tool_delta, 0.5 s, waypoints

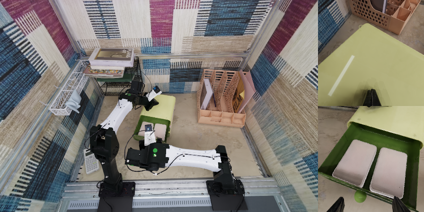R -53 649 300, -8 59 81, 99 -2 11, 61. L -26 666 557, 71 62 35, 43 2 -90, 0. Camera 906, -1 78 63, 100 2 0

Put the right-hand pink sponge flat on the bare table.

R537555582483472514516 L489502505499496497500
